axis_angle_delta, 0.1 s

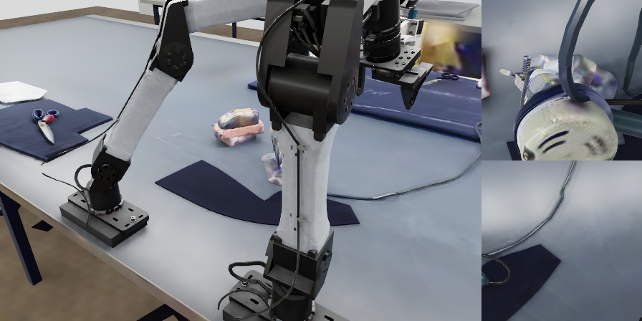R 305 -224 291, 39 -7 -92, -17 -99 0, 94. L 369 -3 210, 28 17 -94, -36 -89 -27, 94. Camera -377 -412 535, 70 52 -50, 59 -80 0

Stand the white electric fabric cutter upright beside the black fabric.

right position: 0.0 0.0 0.0; rotation: 0.38 -0.07 -0.92 0.1; gripper: 9.5
left position: 0.9 0.0 -2.0; rotation: -0.93 0.36 -0.01 1.0; gripper: 9.5
